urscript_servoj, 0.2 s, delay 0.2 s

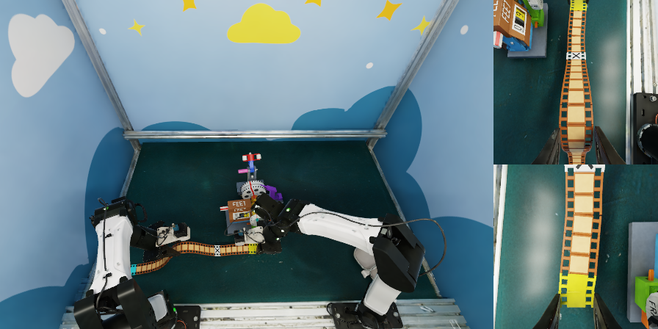R joints 57 100 70 -43 -16 -42, 194 22 90, -6 38 -92, 99 12 -1, 34. L joints 23 71 54 -83 34 111, 172 275 155, 8 -58 -81, -99 -11 -1, 34. Camera -112 78 906, 63 -3 -78, -2 -100 2
servoj([0.9876, 1.7532, 1.2212, -0.7442, -0.2768, -0.7373]) # right
rq_move(158) # right
servoj([0.4067, 1.2318, 0.9455, -1.4480, 0.5867, 1.9345]) # left
rq_move(160) # left

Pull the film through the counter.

servoj([0.8416, 1.5957, 1.1958, -0.8656, -0.4256, -0.9205]) # right
rq_move(255) # right
servoj([0.3370, 1.2282, 0.9454, -1.4113, 0.7198, 1.8304]) # left
rq_move(255) # left
